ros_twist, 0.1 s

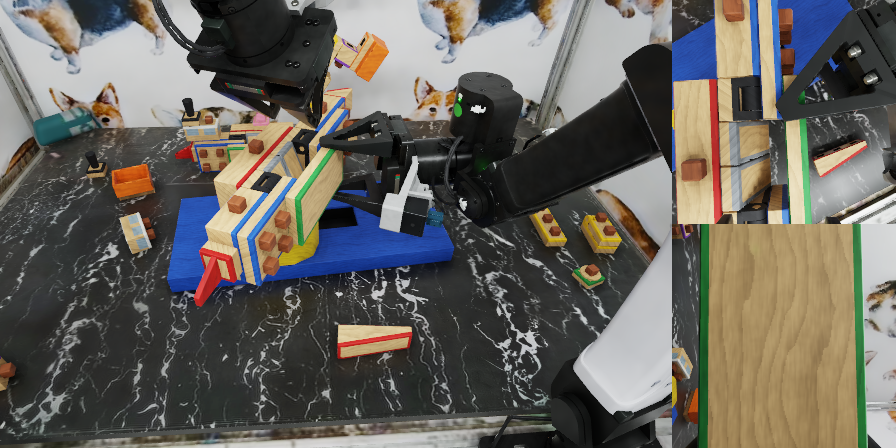R 263 -51 216, -7 100 0, 1 0 100, 64. L 213 -16 318, 42 -24 -87, -46 -89 2, 40. Camera -158 -35 505, 74 -4 -67, -6 -100 0

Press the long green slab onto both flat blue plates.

right_twist: {linear: {x: 0.000, y: 0.000, z: 0.004}, angular: {x: 0.00, y: 0.00, z: 0.00}}
right_gripper: {position: 0.024}
left_twist: {linear: {x: -0.029, y: -0.012, z: -0.016}, angular: {x: 0.06, y: 0.02, z: 0.01}}
left_gripper: {position: 0.040}
